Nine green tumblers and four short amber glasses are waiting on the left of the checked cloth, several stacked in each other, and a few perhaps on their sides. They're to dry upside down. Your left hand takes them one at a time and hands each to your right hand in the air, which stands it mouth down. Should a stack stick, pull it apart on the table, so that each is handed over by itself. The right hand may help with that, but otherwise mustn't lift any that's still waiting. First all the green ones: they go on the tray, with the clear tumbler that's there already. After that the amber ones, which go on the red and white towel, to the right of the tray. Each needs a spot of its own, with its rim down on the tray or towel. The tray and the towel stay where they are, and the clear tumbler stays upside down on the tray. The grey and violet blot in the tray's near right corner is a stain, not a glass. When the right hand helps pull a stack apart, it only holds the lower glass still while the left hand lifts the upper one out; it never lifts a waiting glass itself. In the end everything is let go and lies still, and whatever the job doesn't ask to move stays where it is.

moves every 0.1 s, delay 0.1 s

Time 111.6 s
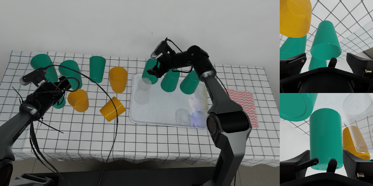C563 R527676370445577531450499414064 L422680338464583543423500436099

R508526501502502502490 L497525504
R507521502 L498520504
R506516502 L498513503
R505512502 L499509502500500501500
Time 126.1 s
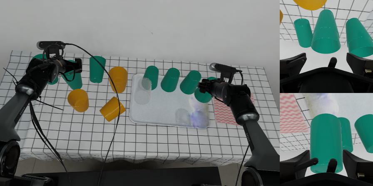C563 R587668345511582556402500520065 L437664362497577563400501493099

R502503499 L501507502
R502503499 L501507503
R502503499 L501506503
R502502500 L501505502
L501505501
L500505501
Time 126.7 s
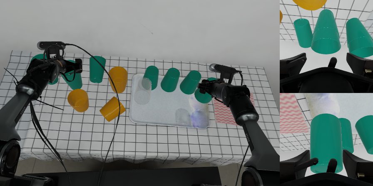C563 R587669345512582556402501519065 L437664362497577564400501493099

L500504502
L501504502
L500504502
L500504502
L500504502
L500504502
L500504502
L500503501
L500502500
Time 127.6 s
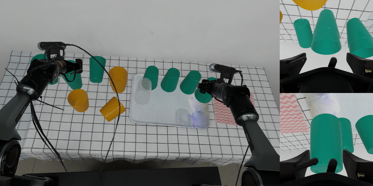C563 R587668345512582556402501519065 L437665363497577564400501494099

hold
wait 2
R499514498 L500509502
R499528497499500501490 L499517503
R499538498 L499523504
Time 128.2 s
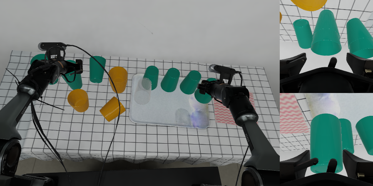C563 R587672344512582556402501519065 L437668363497577564400501494099

R499540499498500501490 L499525504
R499532501 L499520504
R499525503 L499516504
R499516503 L499510503
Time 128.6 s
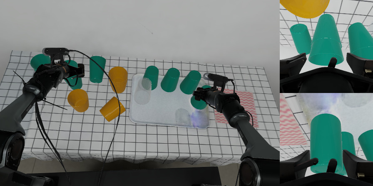C563 R587685344511584554402501519065 L437675364497577564400501494099

R499511503 L499507503
R499506501501500501520 L499504502499500500460
R499503500500500501520 L499502501499500500460
R499503499499500501516 L498500500500500500460
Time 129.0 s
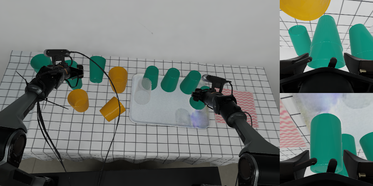C563 R587687345511583555402501519082 L437677365497577564400500494079

R499503498 L498499500500500500460
R499503498 L499499500500500500460
R499502498 L499500500500500500460
R499502498
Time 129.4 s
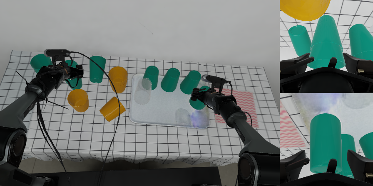C563 R587687345511583555402500518083 L438677365497577564400500494080

R499491498 L499490500
R499480497 L499480500
R499465495 L499470500
R499453495 L499460501
R499460496 L499465502503500499490
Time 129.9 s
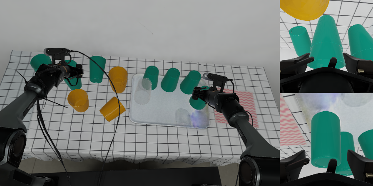C563 R587679344511583554402501518083 L437674364496579561400499495080

R499473496 L499474501503500499490
R499483496 L500483501
R499486496 L500486501
R500485497 L499486502503499499490
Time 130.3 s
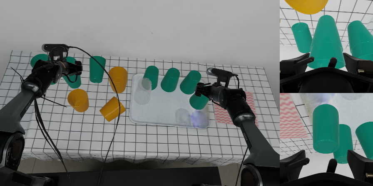C563 R587674344511583554402501518083 L438671364497579561400500495080

R500484497 L499486502503499499490
R500487498 L499485502503499499490
R500490498 L499486502503500499490
R500492498 L499486502503500499490
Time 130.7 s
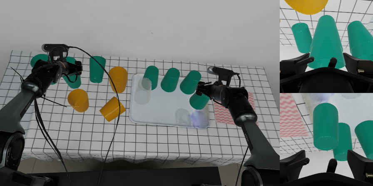C563 R587672344510584554402501518083 L438671364497579561400500495080

R500493498 L500486502503500499490
R500492498 L499485502503499499490
R500494499 L499485502503499499490
R500495499 L499485502503499499490
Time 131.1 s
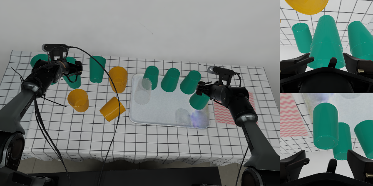C563 R587671343510584554402500518083 L438671364497579561400500495080

R500495499 L499486502503500500490
R500495499 L499485503504500500490
R500495499 L499485502504499499490
R500496499 L499486502503499499490
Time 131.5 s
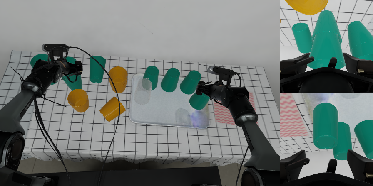C563 R587671343510584554402500518083 L438670364497579561400500495080

R500496499 L499486503503499499490
R500496500 L499487503503500499490
R500497500 L499487502503499499490
R500497499 L499487502503500500490
R500498499 L499488502503499500490
R500498499 L499488502503499499490
R501498499 L499487502503499499490
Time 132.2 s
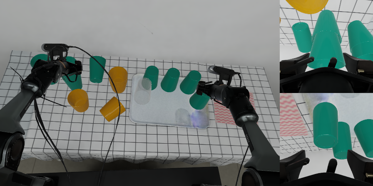C563 R587670343510583554402500518083 L438670364497579561400500495080

R500498499 L498487502
R500498499 L499488502
R501498499 L499488502
R501498499 L499487502
R501498499 L499488502
R501498499 L499488502
R501498499 L499488502
L499487502503500499490
L499487502
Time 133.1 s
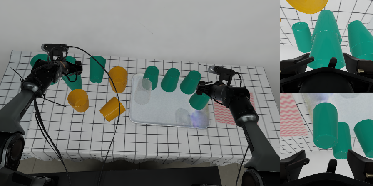C563 R586670343510583554402500518083 L438670364497579562400500495080

L499489502
L499490502
L499491502
L500491502
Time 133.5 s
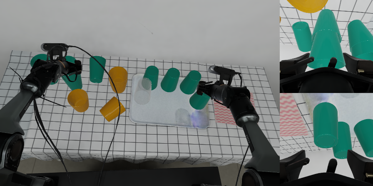C563 R587670343510583554402500518083 L438669364497579562400500495080

L500491502
R494497499500502503500 L500478502
R488495498500502507500 L500466501
R478491497500503513500 L500455500502499499490
R471489496500504517500 L500450499501499497490
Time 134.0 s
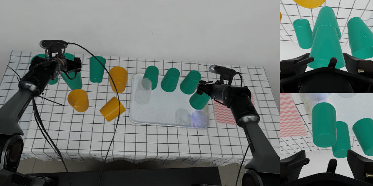C563 R585668343506584554402494521083 L438662365497578563400501495080

R478492497500503513500 L500464498
R475491496499503514500 L505475495499498490490
R471489495499503517500 L509482493498497483490
R465486494499503521500 L516485490497497478490
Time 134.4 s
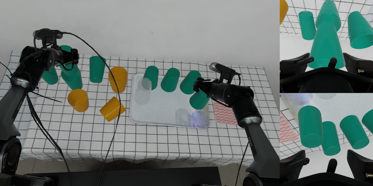C563 R577665342495584555405478524083 L439654365502578562401509492080

R462485494499503523500 L522484489497497476490
R462484494499503524517 L527485488497498476490
R463484494498503523517 L529486488496498476490
R463483494498503523508 L530486487496499475490
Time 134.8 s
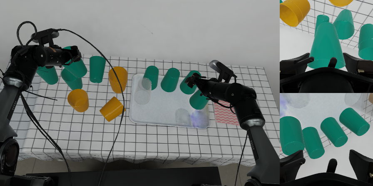C563 R566659340477580556415455529099 L446651361520579558407534486080

R464483495498503523500 L531486487496499475490
R464483495497503523500 L532486486497499475490
R465483495497503524500 L534488485496499475490
R465482495497503524500 L534490484495499475490
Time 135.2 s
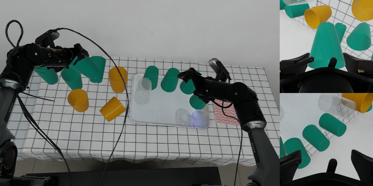C563 R555653340460572556430436532099 L456648358539574555420557481080

R465481495497502524500 L535490484495499474490
R466483494496502523500 L535488484495499474490
R467484494496502523500 L536487484495499474490
R467485494495502523500 L535485486495499474490
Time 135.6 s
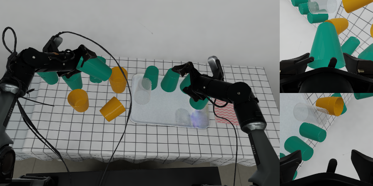C563 R545645340445560558450420534099 L465646353556565552438574474080

R467485494495502523500 L537484486496500474490
R468485496495502524500 L536483487496499474490
R470485497495503524500 L536481488496499474490
R471486499495503523500 L535480488497499474490
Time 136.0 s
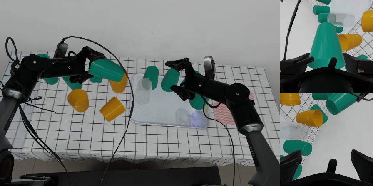C563 R534639339432545558473411538099 L476643349570551549461586466080

R473488499495503521500 L532480489497499476490
R480494499496502514500 L523483492498499482490
R483499500495501512500 L519484493499499485490
R485503500495501510500 L517485493499499486490
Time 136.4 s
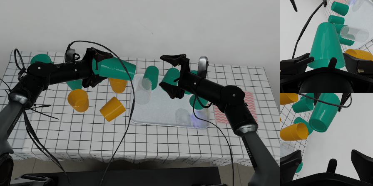C563 R527633339426532559492409540099 L484640347578538549481590460080

R486505501495501509500 L517486492499500487490
R489508501495501507500 L514487493500500490490
R489511502496501504500 L511488494501500492490
R489512502496501501500 L508489495501501493490
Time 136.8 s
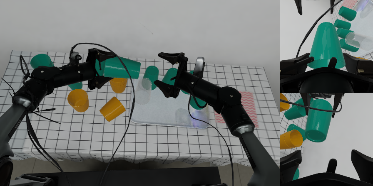C563 R524631339424525560502409541099 L488638346580532551491590458080

R489513502496500500500 L508490495501501494490
R489513502496500500500 L508490495500501494490
R488512502496500500500 L509490494500501494490
R490511502497500500500 L507491495501501495490
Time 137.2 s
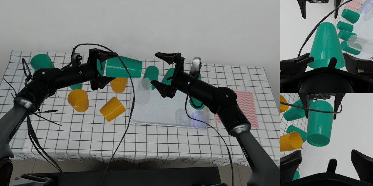C563 R521632339424526560502409542099 L490637345581529551495590457080

R493510502497500500500 L505492495501501496490
R496509502 L504492496501501497490
R497508502 L503492496502501497490
R497509502 L503492496502502498490
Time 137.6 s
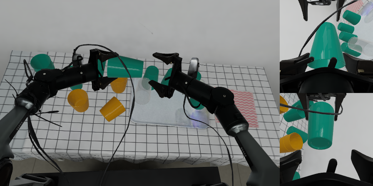C563 R520632339424526560502409542099 L490637345582528551497590456080

R497508502 L503492496502502498490
R497508502 L503492496502502498490
R497508502 L503492496502502498490
R497508502 L503492496502502498490
R497508502 L503492496502502498490
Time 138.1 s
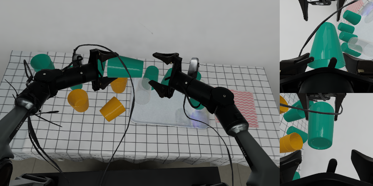C563 R520632340424526559502409542099 L490637345582527551497590456080

R497507501 L503492496502502498490
R498504501 L503493496
R499502500 L503494497
L502496497
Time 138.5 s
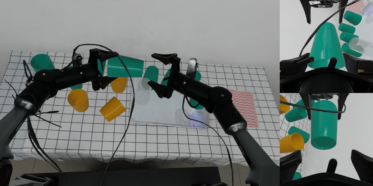C563 R519634340424527559501410544099 L491636345582526551498590457080

L502497498
L502497498
L502497498
L502498498
L502498498
L502498498
L501498499
L501498499
L501498498
L501499499
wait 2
R488503502499500501500 L501499499
R476506504 L501499499
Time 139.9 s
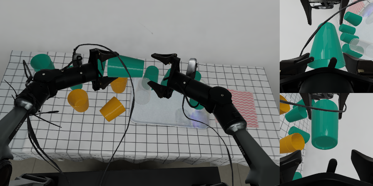C563 R518634340424528559502410544099 L491635344582526550498590457080

R470505505500499501494
R469500506501500501494
R476496505502500501490
R483495503502500501493
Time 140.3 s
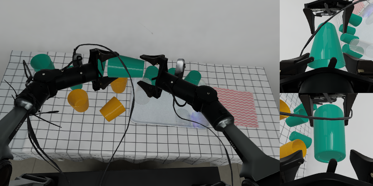C563 R508637341423528558503412547090 L491635344583525550498590457080

R492495502502500500460
R496495502502500500460
R499496501502500500460
R498499500502499500460
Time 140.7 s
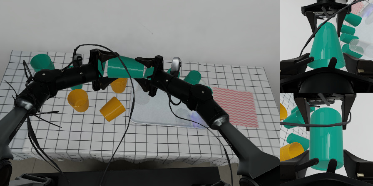C563 R506636342424527558504411546063 L491636344583526550498591458080

R499499500502499499460
R499499499501499499460
hold
hold
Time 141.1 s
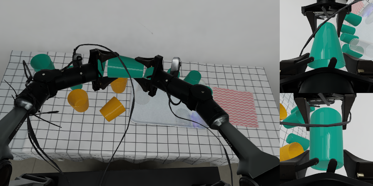C563 R506636342424527559504411546063 L491636344583525550497591458080

L500499500499500499521
L501499500499500499521
L501499500500500500517
R499497499
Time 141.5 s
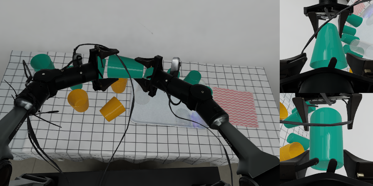C563 R506637342424528558503411546063 L491635344583525550499590457098

R499497500 L499502500
R499497500 L498503501
R500496500 L498503501
R511495500 L488503501
R521494499502500500490 L477504502
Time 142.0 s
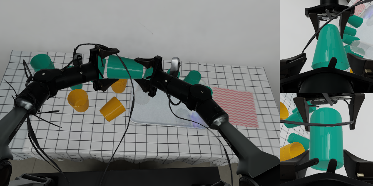C563 R506637342423528558502411546063 L491634344584524549499590457099

R528497498504498493490 L471506503501500507500
R531501496507497486490 L469509503503500514500
R532506495507496480490 L470514504504501520500
R531506494507496479490 L471516504504501523500
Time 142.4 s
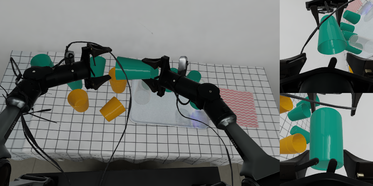C563 R515639342426536557489410542063 L483634345581530550491591460099

R532505495507496478490 L471520505503501524500
R532505496507497478490 L471522506503501525500
R532505497507497477490 L470523507503501525500
R532505498506497477490 L470524508502501525500
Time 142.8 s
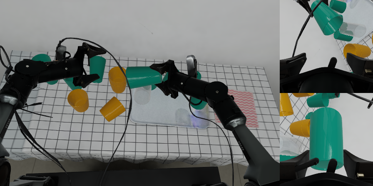C563 R525644340434551555464414537063 L475638346573546550468588466099

R532505499506498477490 L469525509502501525500
R533505500506498477490 L468527510501500525500
R533505500506498477490 L468529511501500525500
R533504501505498477490 L467529512501500525500
